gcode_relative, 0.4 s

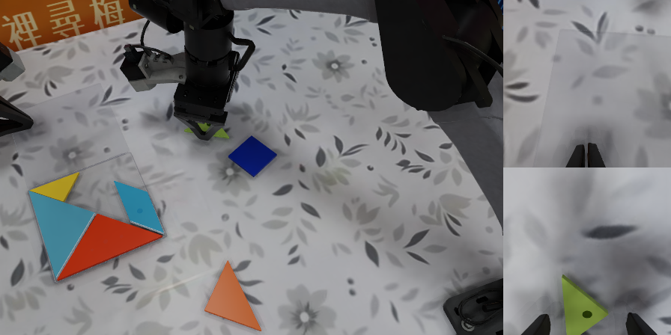R 382 -27 23, 4 6 -100, 86 -51 0, 59. L 464 226 18, 11 -72 -68, -98 -18 3, 4. Camera -77 72 608, 51 -19 -84, -33 -94 1

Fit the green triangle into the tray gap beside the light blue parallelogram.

T1 G91 G1 X1.2 Y1.4 Z1.2 A0.0 B0.4 C0.4 S60.0
T2 G91 G1 X0.0 Y0.0 Z0.0 A0.0 B0.0 C0.0 S4.6
